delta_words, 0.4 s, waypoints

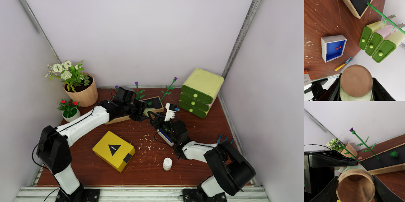R -5 667 467, -62 2 78, 57 70 43, 55. L -31 670 477, 72 63 29, 30 -66 69, 51. Camera 877, -1 77 64, 100 2 0

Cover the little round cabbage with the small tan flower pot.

R down 2 near 1 tipaway 0 close 6 L left 1 down 1 near 1 close 5
